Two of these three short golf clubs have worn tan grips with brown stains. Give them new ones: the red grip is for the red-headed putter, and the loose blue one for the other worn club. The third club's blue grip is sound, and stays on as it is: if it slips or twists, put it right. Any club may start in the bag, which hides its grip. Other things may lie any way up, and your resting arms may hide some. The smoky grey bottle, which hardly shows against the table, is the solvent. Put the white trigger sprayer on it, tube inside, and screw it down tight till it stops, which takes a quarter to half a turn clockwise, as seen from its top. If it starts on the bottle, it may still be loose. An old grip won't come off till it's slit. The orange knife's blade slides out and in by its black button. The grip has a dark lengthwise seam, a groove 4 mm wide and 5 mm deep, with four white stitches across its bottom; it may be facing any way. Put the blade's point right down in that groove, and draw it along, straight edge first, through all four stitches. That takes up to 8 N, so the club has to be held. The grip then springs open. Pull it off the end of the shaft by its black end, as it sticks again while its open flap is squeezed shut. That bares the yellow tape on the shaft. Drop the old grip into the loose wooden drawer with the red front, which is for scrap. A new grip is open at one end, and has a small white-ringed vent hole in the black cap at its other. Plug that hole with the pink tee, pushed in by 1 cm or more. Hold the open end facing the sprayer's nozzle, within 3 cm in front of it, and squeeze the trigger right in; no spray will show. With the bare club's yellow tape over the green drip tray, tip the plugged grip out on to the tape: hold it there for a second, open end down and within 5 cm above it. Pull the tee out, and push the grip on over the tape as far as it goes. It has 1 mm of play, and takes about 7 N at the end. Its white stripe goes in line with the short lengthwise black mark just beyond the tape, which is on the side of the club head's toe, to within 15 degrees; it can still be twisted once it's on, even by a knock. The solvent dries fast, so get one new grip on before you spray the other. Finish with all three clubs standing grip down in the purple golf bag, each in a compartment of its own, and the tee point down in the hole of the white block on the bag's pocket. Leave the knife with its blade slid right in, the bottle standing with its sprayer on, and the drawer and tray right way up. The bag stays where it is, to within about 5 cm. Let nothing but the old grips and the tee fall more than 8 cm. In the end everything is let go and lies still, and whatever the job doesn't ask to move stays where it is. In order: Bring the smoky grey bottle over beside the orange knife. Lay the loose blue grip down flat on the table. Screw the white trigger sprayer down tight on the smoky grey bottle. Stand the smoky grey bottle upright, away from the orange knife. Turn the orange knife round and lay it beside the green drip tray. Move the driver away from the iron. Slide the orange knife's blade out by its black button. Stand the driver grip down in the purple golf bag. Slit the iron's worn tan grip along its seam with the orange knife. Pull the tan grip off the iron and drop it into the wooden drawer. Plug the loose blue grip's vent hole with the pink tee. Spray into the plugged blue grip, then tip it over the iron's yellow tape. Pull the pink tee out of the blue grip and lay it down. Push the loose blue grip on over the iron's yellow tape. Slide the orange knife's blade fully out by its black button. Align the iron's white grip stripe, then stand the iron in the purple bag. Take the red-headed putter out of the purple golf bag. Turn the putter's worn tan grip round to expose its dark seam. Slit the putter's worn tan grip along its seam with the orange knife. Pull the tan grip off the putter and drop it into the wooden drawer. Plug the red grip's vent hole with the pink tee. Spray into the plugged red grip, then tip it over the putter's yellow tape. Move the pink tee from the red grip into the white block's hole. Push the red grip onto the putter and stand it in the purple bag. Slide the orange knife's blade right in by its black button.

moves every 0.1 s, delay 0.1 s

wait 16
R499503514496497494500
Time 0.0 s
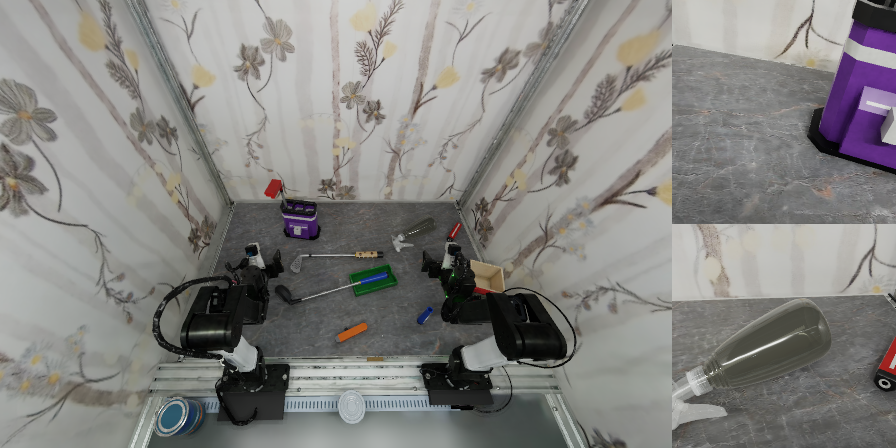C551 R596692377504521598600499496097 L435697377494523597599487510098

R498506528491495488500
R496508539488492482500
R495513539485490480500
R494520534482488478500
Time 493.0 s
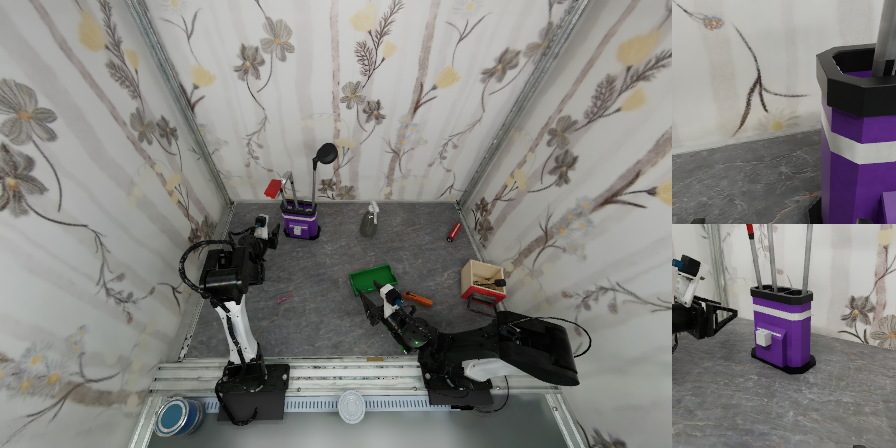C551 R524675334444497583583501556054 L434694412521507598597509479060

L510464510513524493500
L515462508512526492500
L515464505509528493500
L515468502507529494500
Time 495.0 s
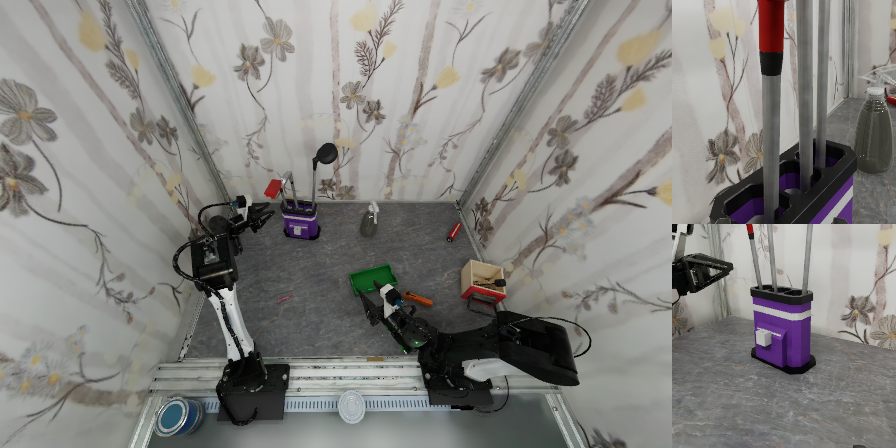C551 R524675334444497583583501556054 L441671412586491551552510415041

L495500502
L495499502
L495499502
L495499502
L495499502
L495499502
L495499502
L497499502
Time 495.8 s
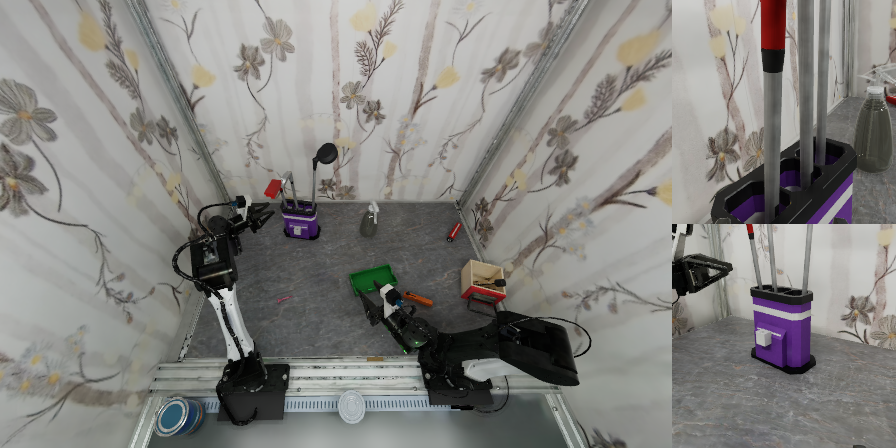C551 R524675334444497583583501556054 L440672412585492552552509415041

L498498502
L499498502
L500498501
hold
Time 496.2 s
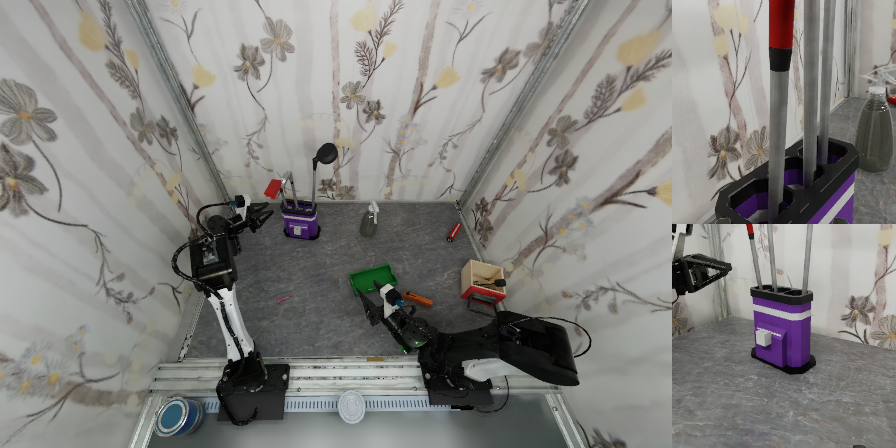C551 R524675334444497583583501556054 L439671412585492552552508415041

hold
L510496509500500501500
L519494515501499503500
L521492517501499503500
L524489516503499503500
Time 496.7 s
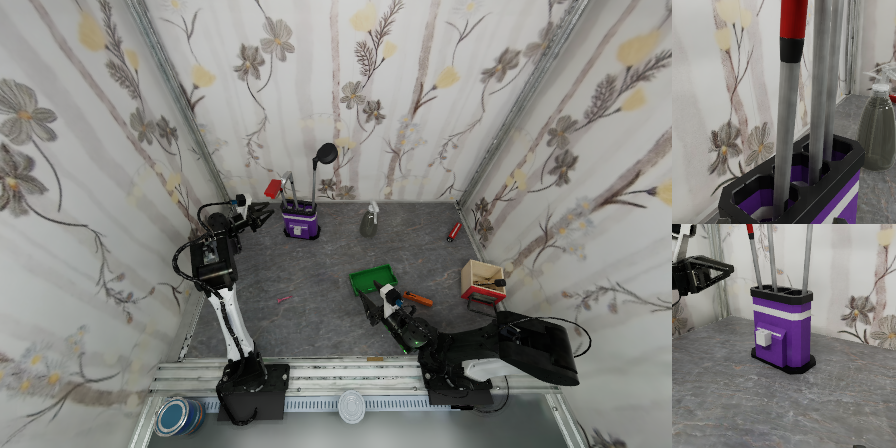C551 R524675334444497583583501556054 L442674415585494552552505415041

L522484514504498503500
L518481512505498502500
L516480511506498502500
L513480508506498502500
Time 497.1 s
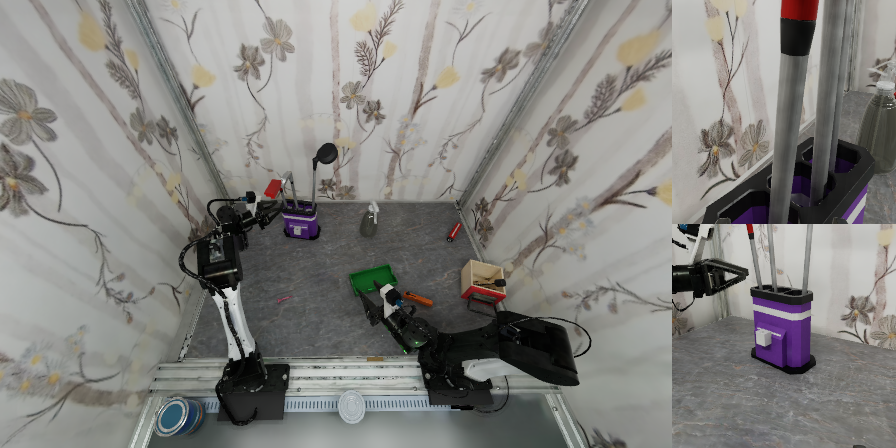C551 R524675334444497583583501556054 L447674418586495552552505415041

L511482507506498502500
L511484505505498501500
L512482506506498501500
L513482506506499501500
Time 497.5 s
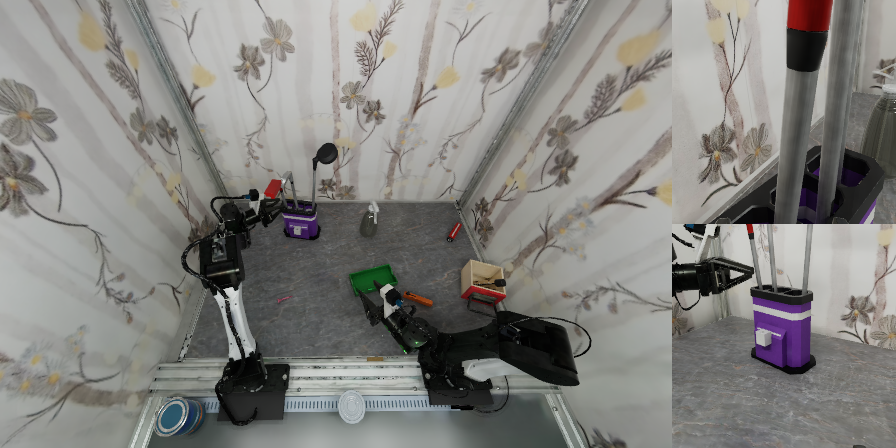C551 R524675334444497583583501556054 L449674420585495553553505415041

L513482506506499502500
L510484504506499502500
L507487502505499502500
L505486501505499501500
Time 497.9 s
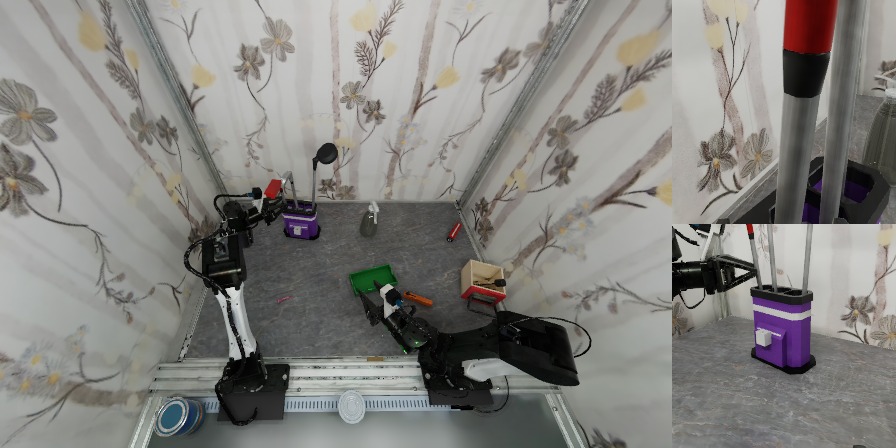C551 R524675334444497583583501556054 L451673421585495552553506415041

L505486501505499501500
L505485500505499501500
L505485500505499501500
L505486500505500501500
L505486500505500501500
L505485500505500501500
L505485500505500501500
L505486500505500501500
L505486500505500501500
L505486500505500501500
L505486500505500501500
L505486500505500501500
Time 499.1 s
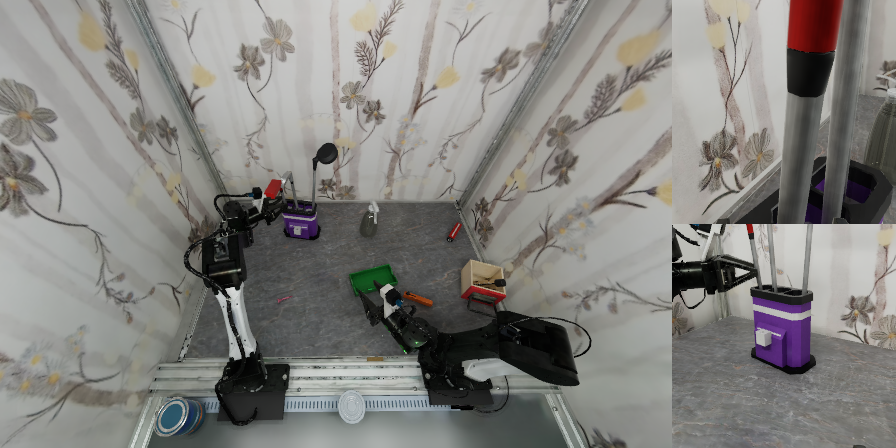C551 R524675334444497583583501556054 L451673422585495553553506415041

L505487500505500501500
L504488499504500501500
L502490499504499501500
L501490499503499501500
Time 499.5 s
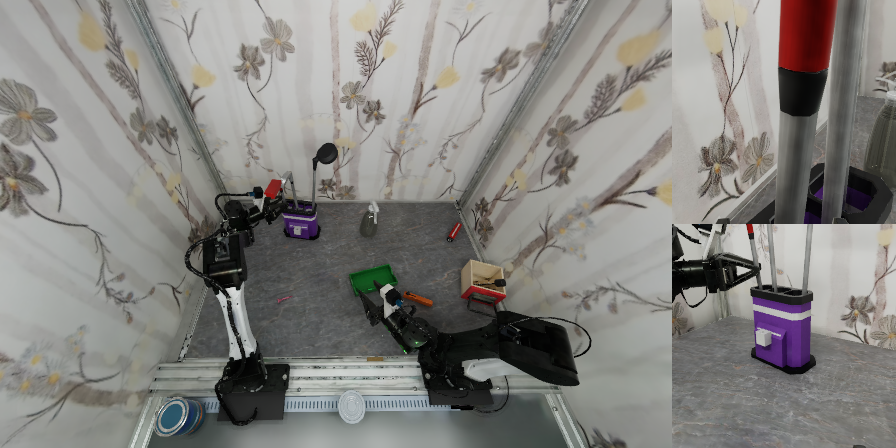C551 R524675334444497583583501556054 L452672422585495552553507415040

L501491499503499501500
L501491498503500501500
L501492499
L501492498
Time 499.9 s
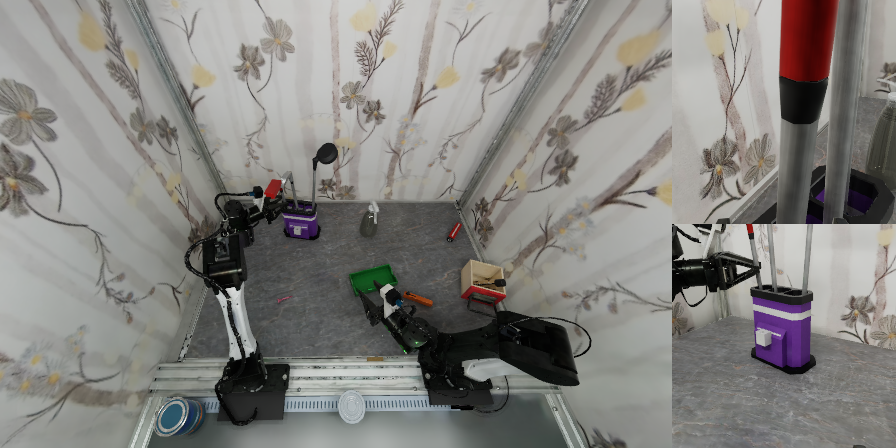C551 R524675334444497583583501556054 L452671422585494553553508416040

L501493499
L501493498
L501493498
L501493498
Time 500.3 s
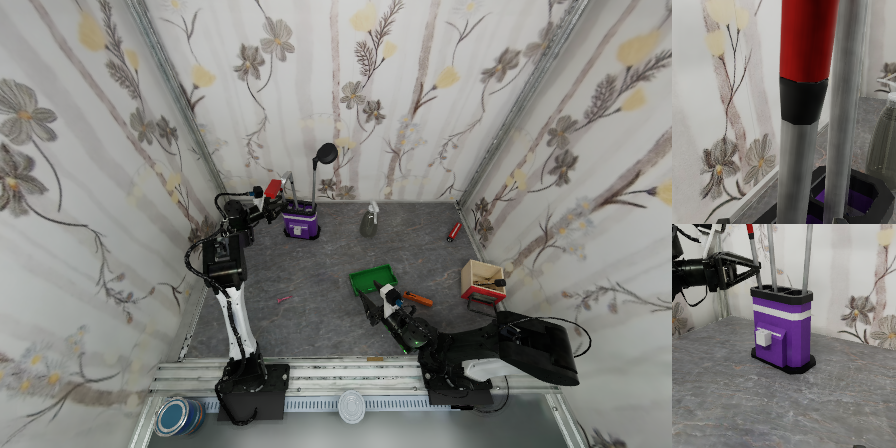C551 R524675334444497583583501556054 L452671422585494553553508416040

L501493498
L502493498502500502500
L504493497501499503500
L503495498
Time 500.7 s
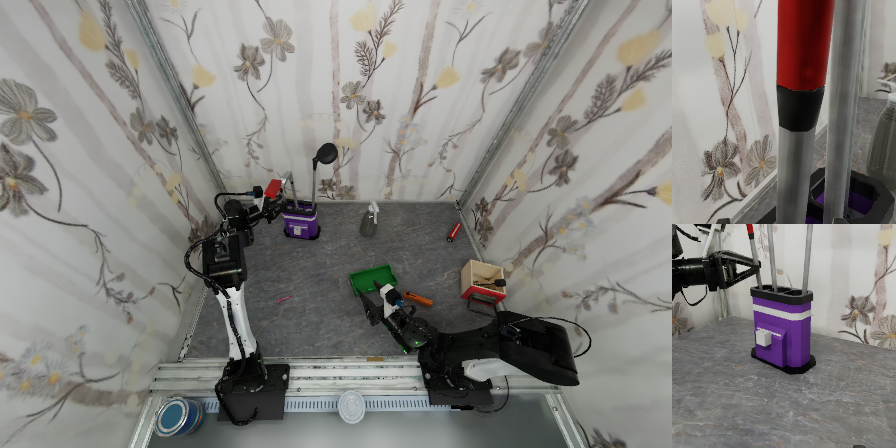C551 R524675334444497583583501556054 L452669422585494553553510416040

L503500499
L501507500
L500510500496500500500
L500509500497500500500
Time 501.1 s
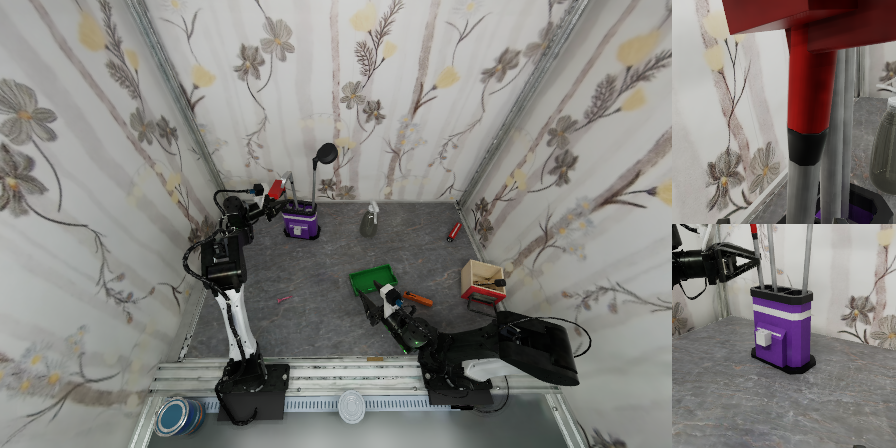C551 R524675334444497583583501556054 L453667422585495553553513416040

L500509500497500499500
L500508499497500499500
L500508499497500499500
L500508500
L500508500
L500508499
L500508499
L500508499
L500508500
L500508499
L500508499
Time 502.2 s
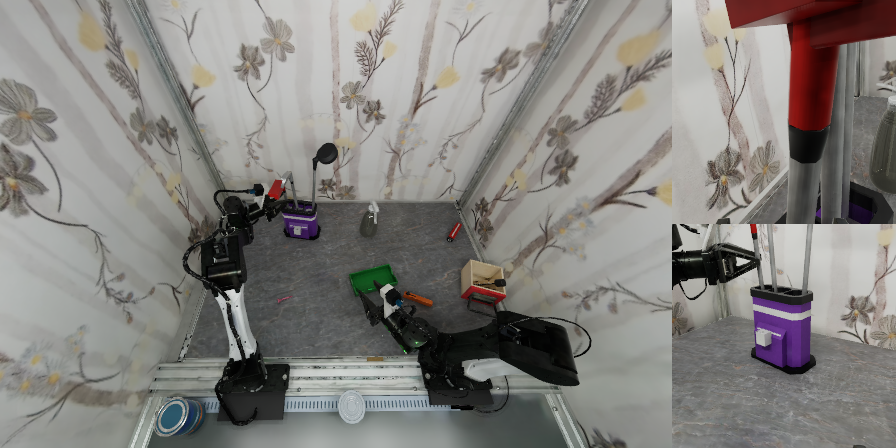C551 R524675334444497583583501556054 L453667422585495553553512416040

L500508499
L500508500
L500508499
L500508500
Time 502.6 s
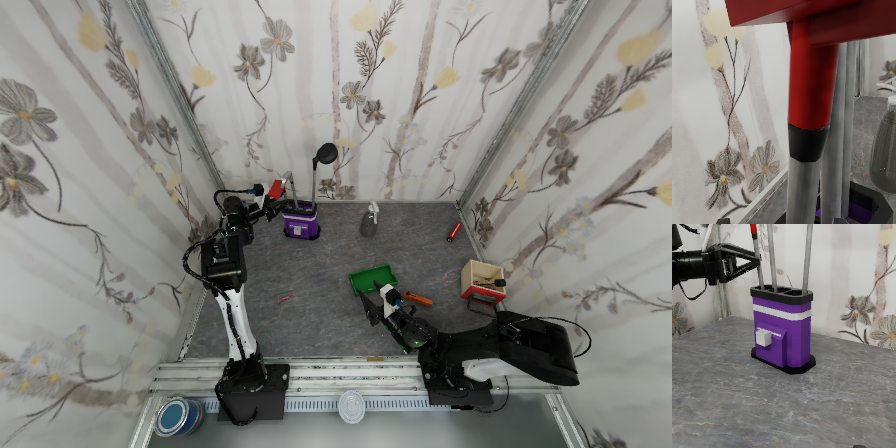C551 R524675334444497583583501556054 L453667422585495553553512416040

L500507500
L500507500
L500507500
L500507500
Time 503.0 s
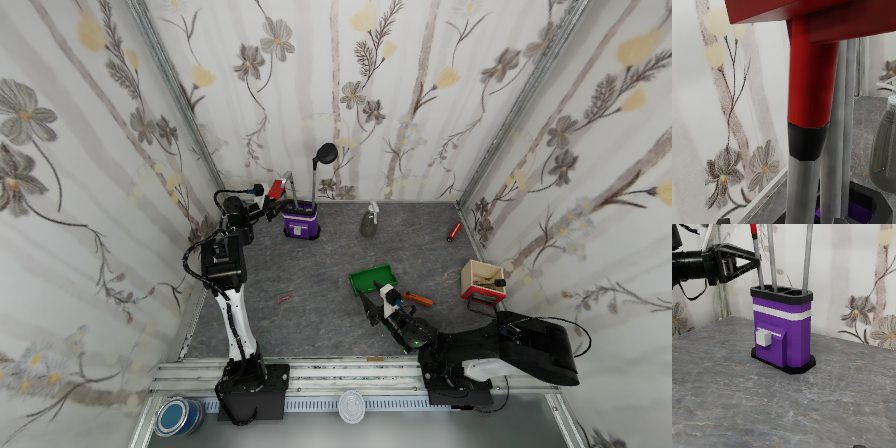C551 R524675334444497583583501556054 L453667422585495553553512416040

L500507500
L500507500
L500506500
L500505500
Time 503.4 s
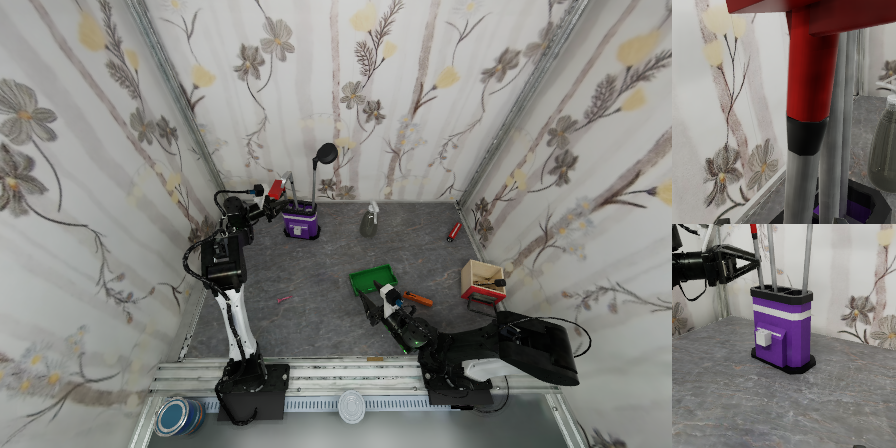C551 R524675334444497583583501556054 L453668421585495553553511416040

L500504500
L500503501
L500503501
L500502501
L500502501
L500502501
L500502501
L500502501
L499502501500500500460
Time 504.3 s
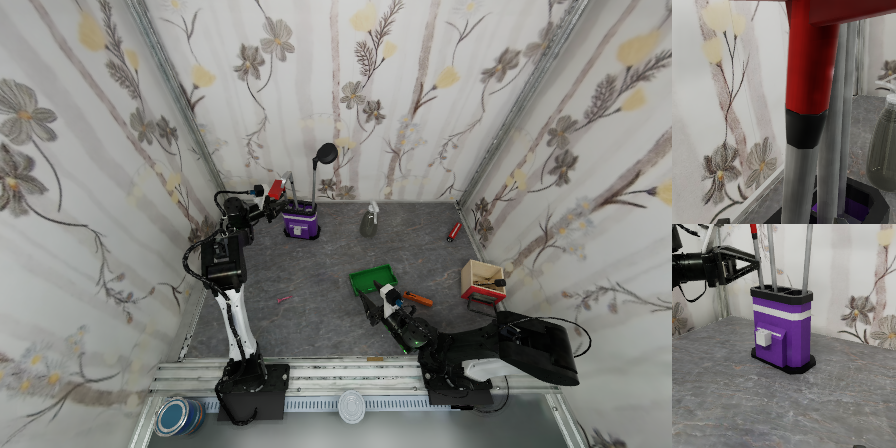C551 R524675334444497583583501556054 L453669421585495553553510416040

L500502501500500500460
L500502501500500500483
L500502501500500500490
L499502501500500500490
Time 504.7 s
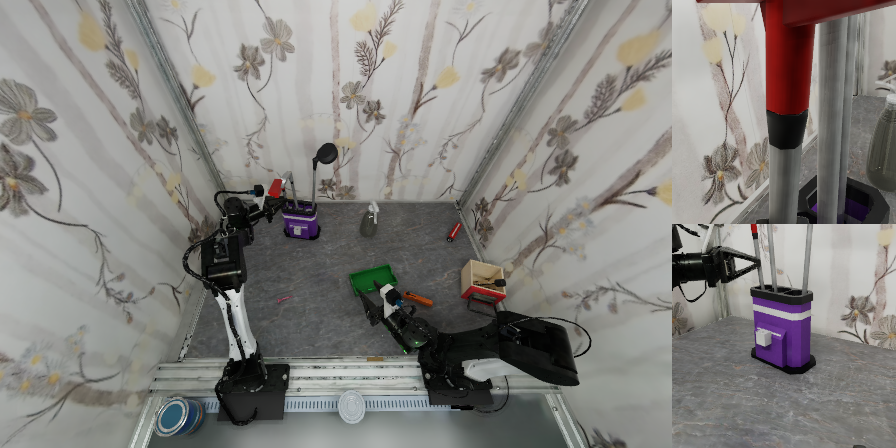C551 R524675334444497583583501556054 L453669421585495553553510416011

L500502501500500500490
L500502501
L500502501
L500502501
L500502501
L500502501
L500502501
L499502501
L499502501
L500502500
hold
